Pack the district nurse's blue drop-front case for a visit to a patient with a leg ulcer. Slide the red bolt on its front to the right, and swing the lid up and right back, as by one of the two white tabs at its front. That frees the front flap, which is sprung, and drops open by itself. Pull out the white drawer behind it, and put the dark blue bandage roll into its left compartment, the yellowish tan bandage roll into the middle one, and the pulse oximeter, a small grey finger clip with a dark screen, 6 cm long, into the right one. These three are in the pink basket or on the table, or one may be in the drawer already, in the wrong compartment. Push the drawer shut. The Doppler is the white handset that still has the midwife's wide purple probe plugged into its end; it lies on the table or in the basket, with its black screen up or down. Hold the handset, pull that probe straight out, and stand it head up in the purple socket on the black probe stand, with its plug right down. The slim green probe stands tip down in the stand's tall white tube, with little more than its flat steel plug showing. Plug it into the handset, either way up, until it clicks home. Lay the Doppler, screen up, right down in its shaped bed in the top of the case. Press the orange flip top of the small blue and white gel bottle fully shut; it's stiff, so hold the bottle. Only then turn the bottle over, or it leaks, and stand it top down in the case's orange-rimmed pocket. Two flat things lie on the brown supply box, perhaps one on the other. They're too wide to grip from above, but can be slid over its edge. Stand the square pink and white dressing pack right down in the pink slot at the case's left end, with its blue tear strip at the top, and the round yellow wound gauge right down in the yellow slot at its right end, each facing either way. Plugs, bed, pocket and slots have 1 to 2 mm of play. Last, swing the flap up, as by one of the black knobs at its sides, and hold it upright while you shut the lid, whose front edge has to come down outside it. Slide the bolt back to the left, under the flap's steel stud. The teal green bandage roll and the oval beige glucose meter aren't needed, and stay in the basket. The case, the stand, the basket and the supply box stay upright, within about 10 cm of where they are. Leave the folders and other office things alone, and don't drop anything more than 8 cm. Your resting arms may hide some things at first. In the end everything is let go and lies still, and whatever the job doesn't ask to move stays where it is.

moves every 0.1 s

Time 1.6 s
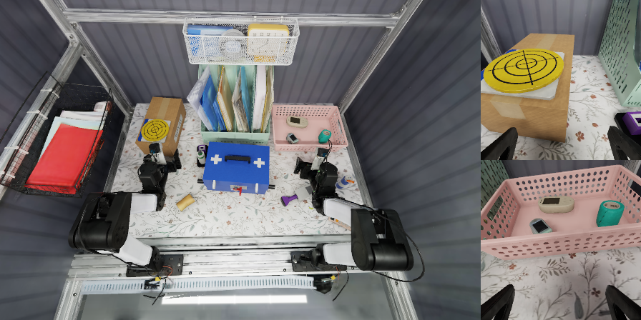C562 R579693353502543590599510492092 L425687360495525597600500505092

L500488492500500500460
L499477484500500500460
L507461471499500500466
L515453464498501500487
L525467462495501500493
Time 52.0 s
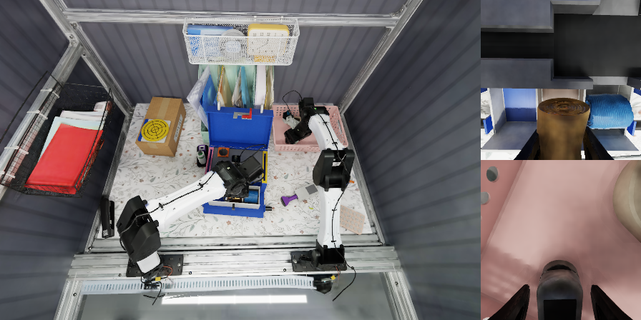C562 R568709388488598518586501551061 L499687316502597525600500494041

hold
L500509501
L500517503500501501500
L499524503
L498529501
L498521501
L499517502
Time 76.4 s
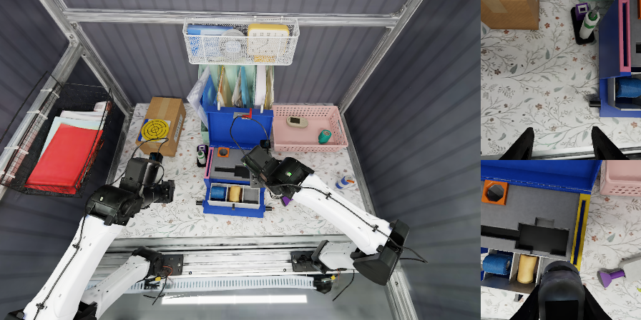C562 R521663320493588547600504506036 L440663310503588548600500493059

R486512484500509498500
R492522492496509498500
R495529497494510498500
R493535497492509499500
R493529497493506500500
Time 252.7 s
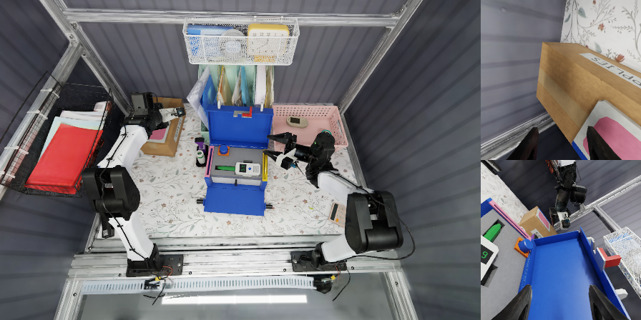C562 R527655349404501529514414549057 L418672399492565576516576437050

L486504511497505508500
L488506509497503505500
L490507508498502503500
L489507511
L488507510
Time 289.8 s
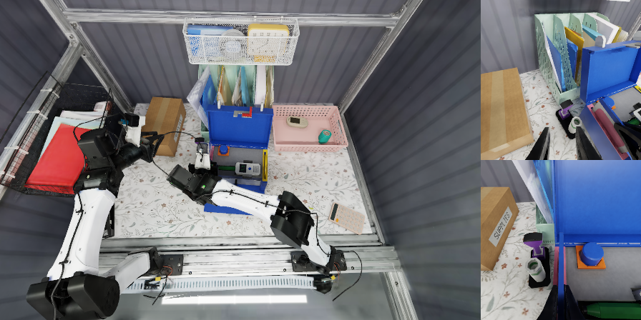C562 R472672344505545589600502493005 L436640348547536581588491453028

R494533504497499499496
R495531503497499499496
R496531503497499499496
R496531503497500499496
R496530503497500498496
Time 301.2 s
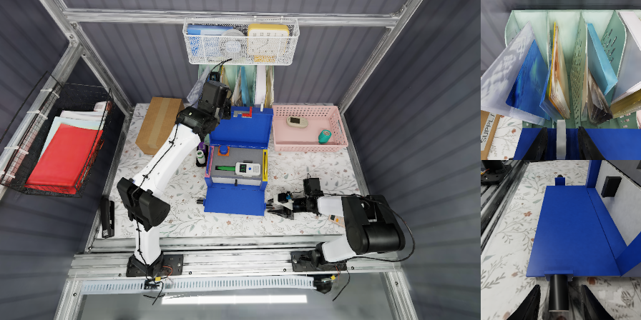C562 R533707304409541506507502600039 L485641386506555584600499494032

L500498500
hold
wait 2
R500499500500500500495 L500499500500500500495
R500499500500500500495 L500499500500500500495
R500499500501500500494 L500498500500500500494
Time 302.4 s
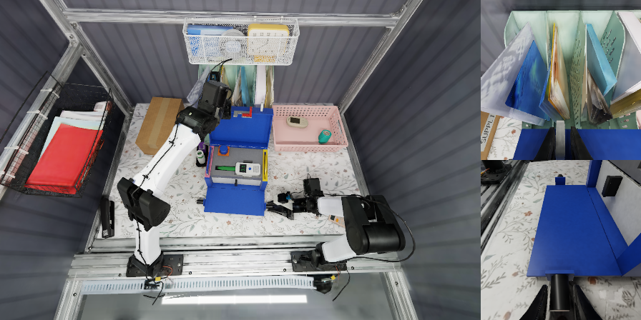C562 R533707304409541506507502600024 L485641386506554584600499493017

R500499500500500500494 L499499499500500500494
R500499501501500500494 L500499499500500500494
R500500501500500500494 L500499499500500500495
R500500501500500500494 L500499499500500500495
R500500501500500500494 L501499499500500500495
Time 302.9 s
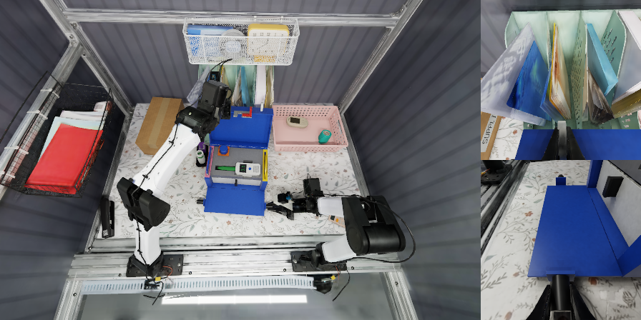C562 R533707303409541505507502600017 L484641386506554584600500493008

R500500501500500500495 L500499499500500499495
R500500501500500500495 L500499499500499499495
R500500501500500500507 L500499499500499499507
hold
hold
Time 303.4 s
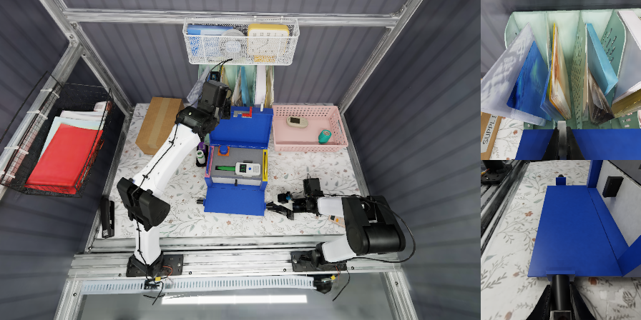C562 R533707303409541505507502600017 L484641386506554584600500493008

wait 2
R500500500 L499499500
R500494500 L498495487
R500488500 L497491474
R501482503 L495488461499499499500
R501478505 L494487450
R501478508 L494489445
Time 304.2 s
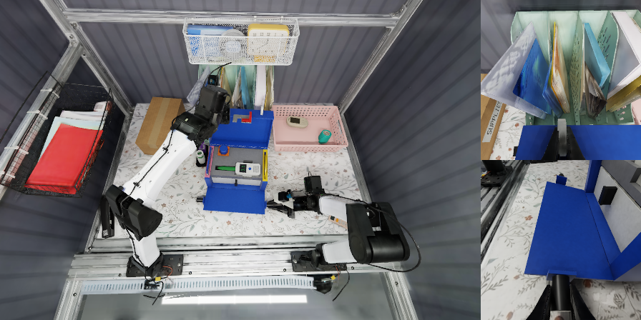C562 R533703305409542506506500600017 L484638378506554584600499493008

R501479510 L494492445
R501480512 L495497446
R501479515 L495500447498499500500
R501479518 L496504449
R502480521503501502500 L496507450
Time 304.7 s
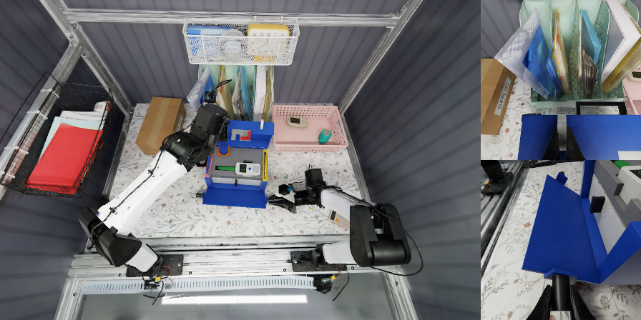C562 R533697308410543503506505600017 L482637359506555583600500493008

R502483524504501502500 L496511451498500500500
R502485525503501502500 L497514453
R502489526502500502500 L497518455
R502492526 L498521457
R502496525 L498524459
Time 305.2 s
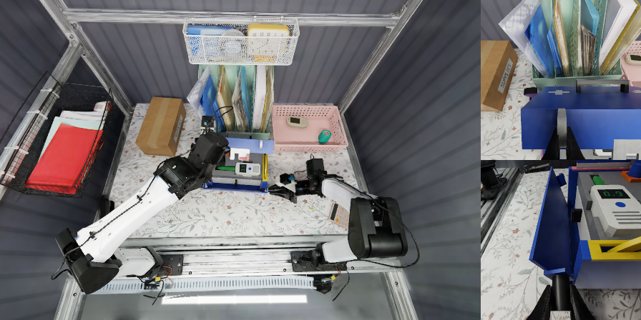C562 R534693317409542505506502600017 L481644341505557582600500493008

R502499522 L499526462500500499500
R501500514 L500527467
R501501507 L500525473
R501501502 L501522478
L501514486
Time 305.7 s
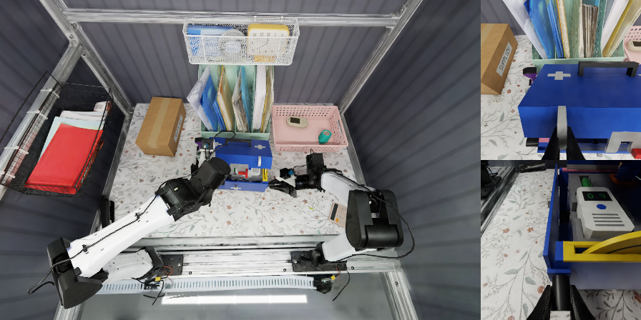C562 R534692322409542506506500600017 L480653330505557582600500494008

L502513488
L502512490
L502514489
L502514489
R500500498 L502513490499502500500
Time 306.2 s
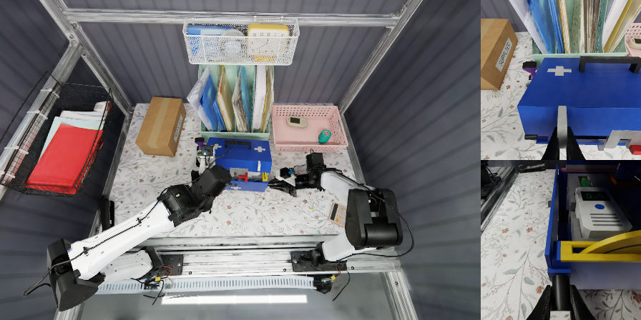C562 R534692323409541506506500600017 L480656328504556583600500495009

L502513491
R500500498 L502513491
L502514490
L502512491
L502509493
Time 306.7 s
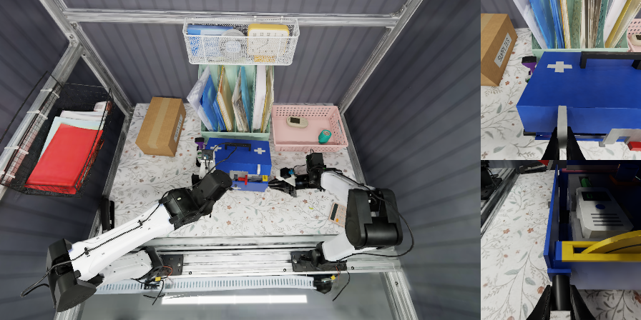C562 R534692322409541505506501600017 L480659326504557582600500495009

L502506495
L502505496
L502503496
L502502497
L502500498
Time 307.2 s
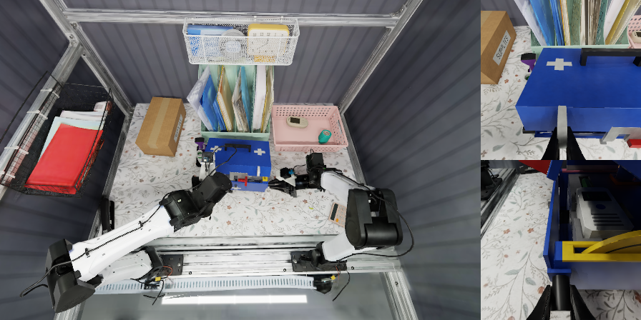C562 R534692322409541505506501600017 L480661325504557582600500495008

L502499499
L502498500
L502498500
L502498500
L502498500
L502498500
L502498500
L502498500
L502498500
R500500503 L501502498
R501500506 L501507496
R500500506 L501511494
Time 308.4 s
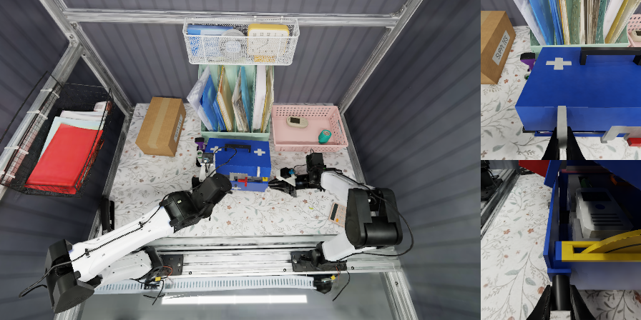C562 R534692323409540505506501600017 L480662324505557582600500494008

R500500505 L501514493
R500500503 L500517493
R500500503 L500518492
R500500503 L500520493
R500500503 L501521493
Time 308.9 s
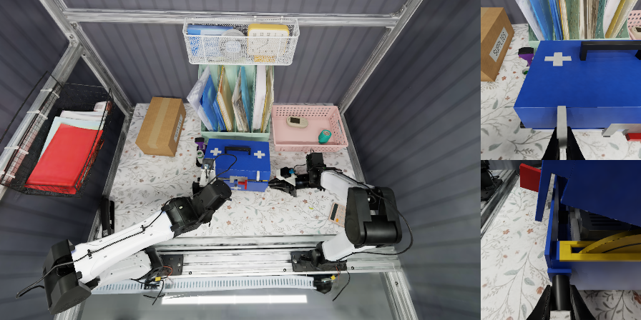C562 R534692323409540505506501600017 L480666322506556583600500493008

R500500503 L501522493
R501500504 L501523494
R501500504 L501523495
R501500503 L501523496
R500500503 L501523496
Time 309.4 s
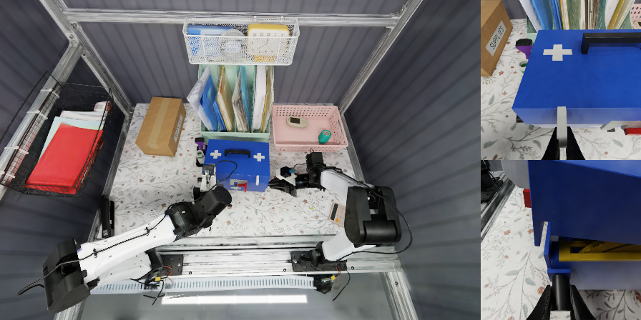C562 R534692323409540504506503600017 L480672320506555583600500493008

R500500503 L502523497
R500500503 L501522498
R501500503 L501521498497499500500
R501500503 L501521498497499500500
R501500503 L501521498497499500500
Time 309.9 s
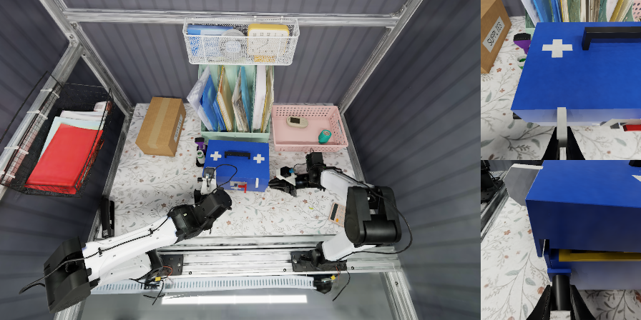C562 R534692323409540504506503600017 L480676319506555583600500493008

R500500503 L501521498497498500500
R500500503 L501518499497498500500
R501500502 L501515499
R501500503 L501512500
R501500502 L501511500
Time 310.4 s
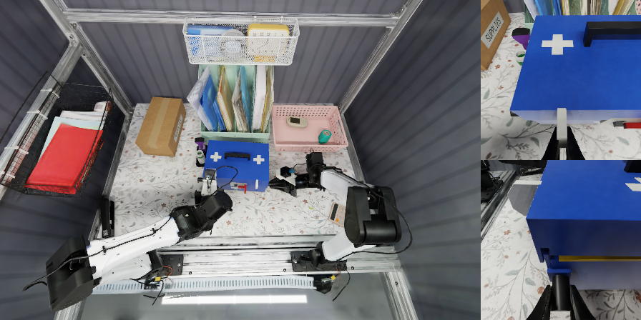C562 R534692323409540504506503600017 L480678319505555583600500493008

R500500502 L501511500
R500500502 L501511500
R501500502 L501509500
R501500502 L501505501
R501500502 L501503501
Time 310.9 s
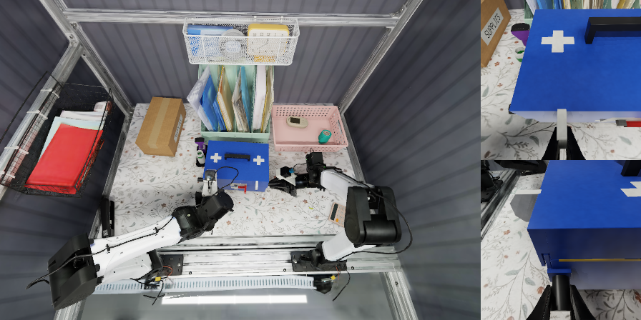C562 R534692323409541504506503600017 L480680319504556583600501494008

L501503501
L501503501
L500503500
L500503500
L500503500
L500503500
L500503500
L500503500
L500503500
L500503500499500500533
L500503500499500500533
L497502500500500501519
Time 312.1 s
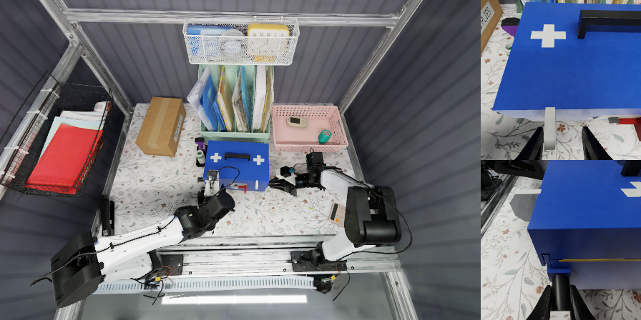C562 R535692323409541505506502600017 L482681318508558581600497492040

L492498501501498503500
L490497501501498503500
L491497501501498503500
L490498500501498503500
L489499499501498503500
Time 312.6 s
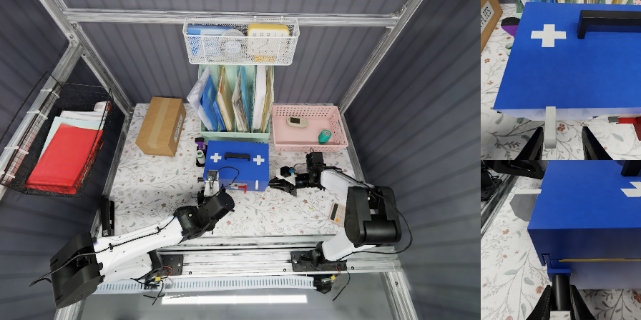C562 R535692323409541505506502600017 L482681318508558581600497492040

L490492488501499503500
L490485477501499503500
L506485475
L522490478
L525495488500496502500
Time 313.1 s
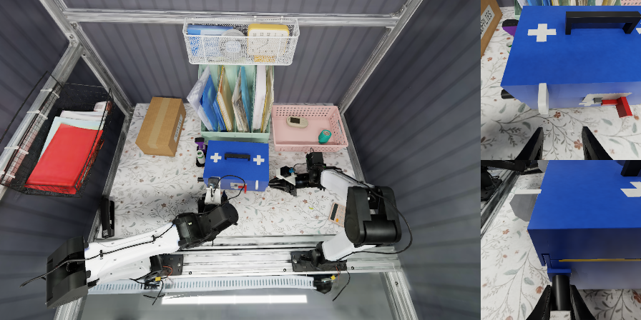C562 R535692323409541505506502600017 L486677310509557581599499490040

L528502495500495501500
L529506499501495501500
L534507501501496501500
L538508501502497500500
L540507501502497499500
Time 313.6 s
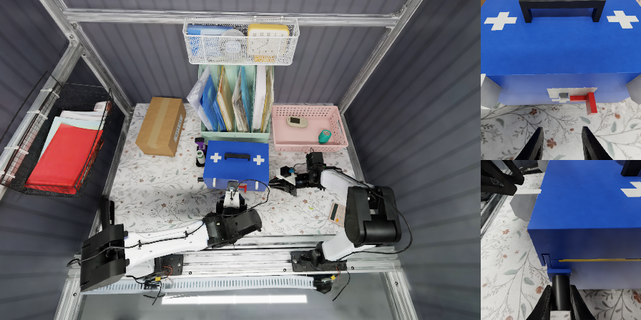C562 R535692323409541505506502600017 L498681309507558581600500492040

L536506501502497500500
L531508507
L524510513
L513512518
L508512520
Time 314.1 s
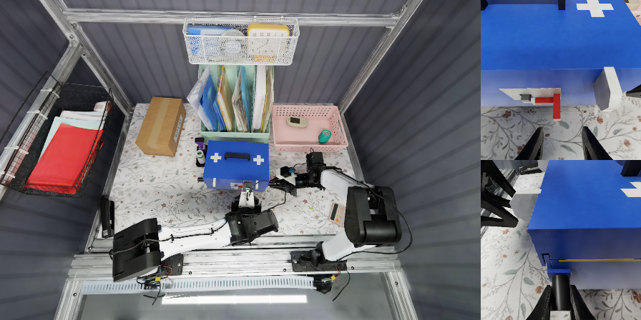C562 R535692323409541505506502600017 L510686311506558581600500493040

L499508520
L495507517
L489508510
L486507505
L490501502
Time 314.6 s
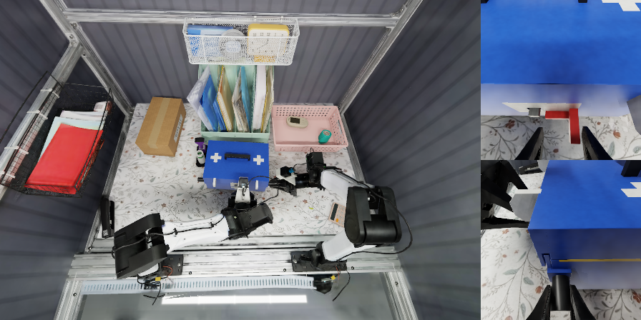C562 R535692323409541505506502600017 L507690316503557582600501496040

L492495502
L494493502
L491496502
L490497503
L489497503
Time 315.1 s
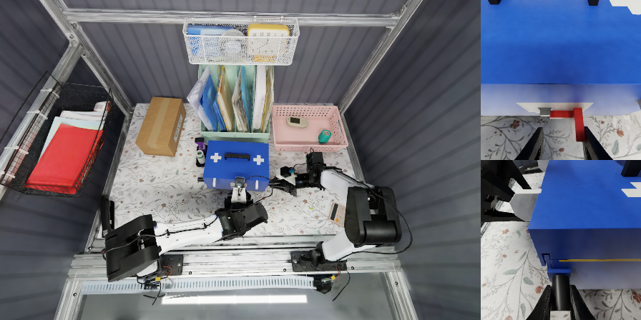C562 R535692323409541505506502600017 L504689316505557582600499494040

L489497503
L489497503
L491497503
L494497503
L496497502
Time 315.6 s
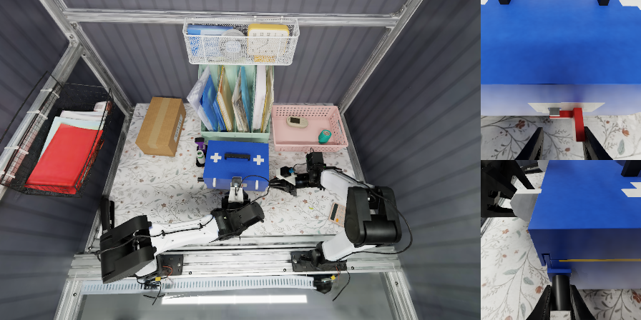C562 R535692323409541505506502600017 L502689316506557582600499494040

L496497502
L496497503
L496497502
L497497502
L498498502
L498499501
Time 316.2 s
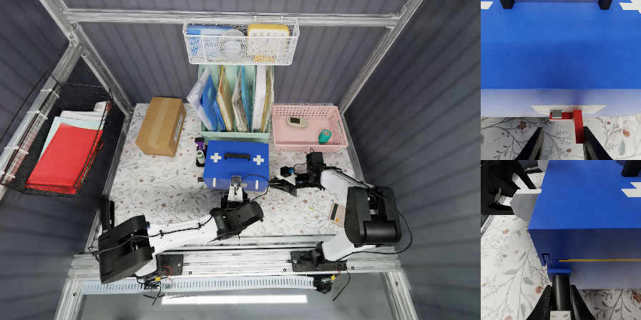C562 R535692323409541505506502600017 L501689316506557582600499494040

hold
hold
R500500500500501500528 L498496494500499500506
R499500500500500500528 L498492487500499500506
R499499495498500501517 L497486480
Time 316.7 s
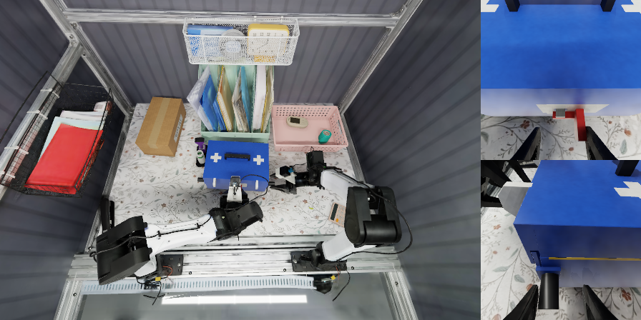C562 R535693326410543508507496600044 L500688315505557582600500494046

R498498489494500503500 L497482476
R505493487494500503500 L489477478
R512487486494500503500 L483473482
R511487486494499503500 L486479489
R512480489495498503500 L484480488
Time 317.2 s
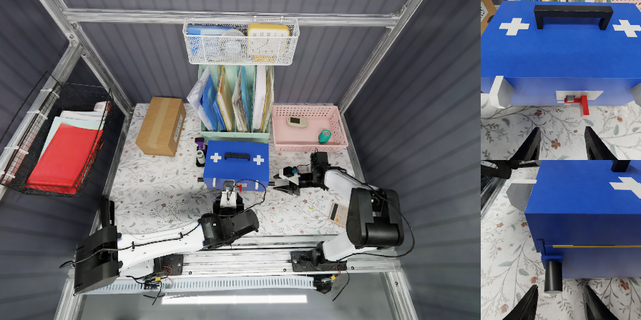C562 R539692325410544509508497600044 L495678309505557582600498494046

R512474490496498504500 L482482486
R510472491496498504500 L487487487
R506475490495498504500 L492492491
R500478488494498504500 L498500495
R499481489494498505500 L501503496
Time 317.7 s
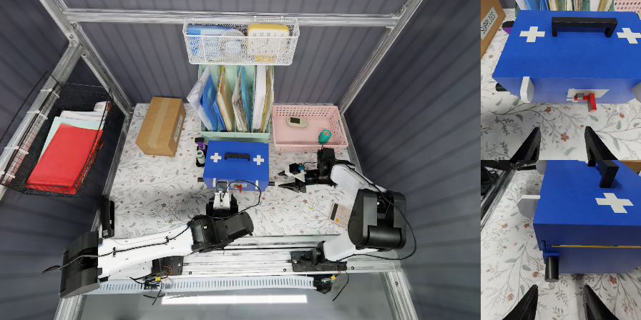C562 R542686325411544508507496600044 L491674306505557582600499495046

R499481491494499505500 L503502497
R499481493495499505500 L504502497
R499480493495499505500 L504501498
R499483493495499504500 L504501499
R499485493495500504500 L503500500
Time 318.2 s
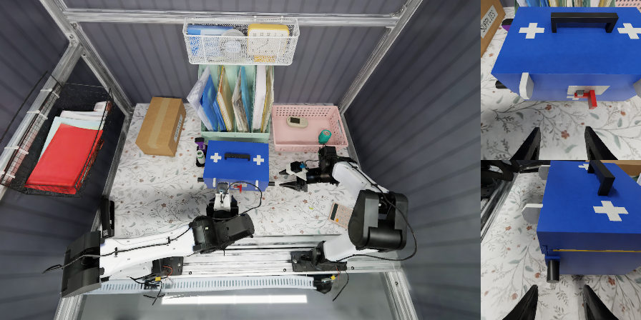C562 R543683325410544507506497600044 L491675306504557582600500495046

R498487492495500505500 L502498501
R498489492496500505500 L502498500
R498489493496500504500
R498490493496500504500
R498490494496500504500
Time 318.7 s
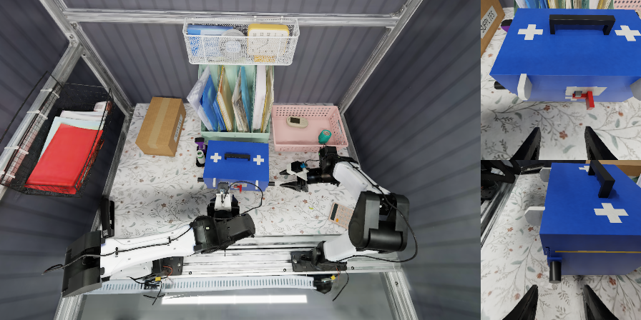C562 R543682324410544506506498600044 L492674306505557582600499495046

R498492495496500504500
R498494497497500503500
R498497498
hold
hold
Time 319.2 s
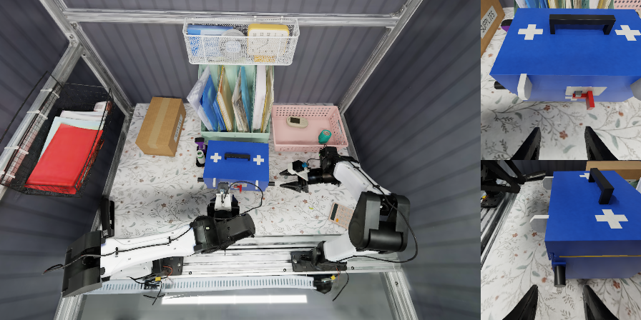C562 R542680323409541505506502600044 L492674306505557582600499495046

hold
hold
hold
hold
hold
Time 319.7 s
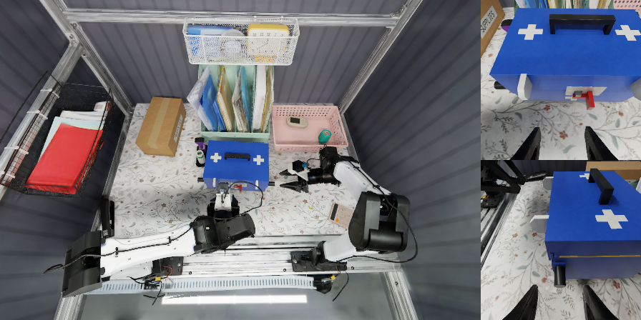C562 R542680323409541505506502600044 L492674306505557582600499495046

hold
hold
hold
hold
hold
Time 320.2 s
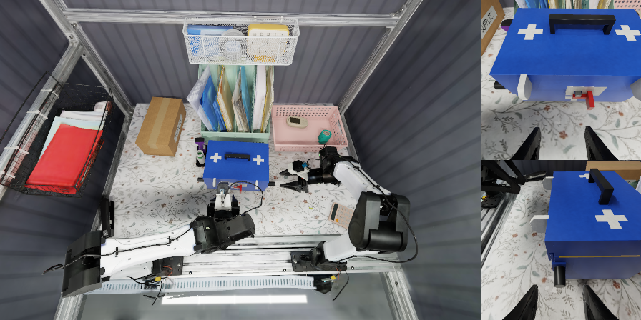C562 R542680323409541505506501600044 L492674306505557582600499495046

hold
hold
hold
hold
hold
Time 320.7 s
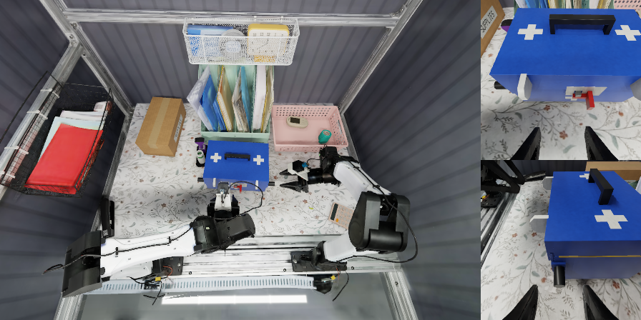C562 R542680323409541505506501600044 L492674306505557582600499495046

done
